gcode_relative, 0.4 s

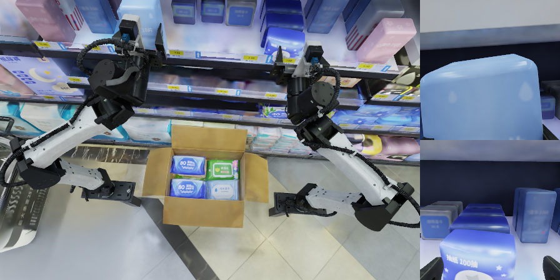R 338 -238 494, 98 0 18, 0 -100 2, 93. L 327 170 554, 96 -4 27, -3 -100 -6, 74. Camera -149 -21 966, 39 1 -92, 7 -100 2

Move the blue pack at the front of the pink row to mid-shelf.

T1 G91 G1 X0.0 Y0.0 Z0.0 A0.0 B0.0 C0.0 S94.0
T2 G91 G1 X12.2 Y-47.7 Z-3.5 A0.4 B-0.1 C-0.1 S62.8
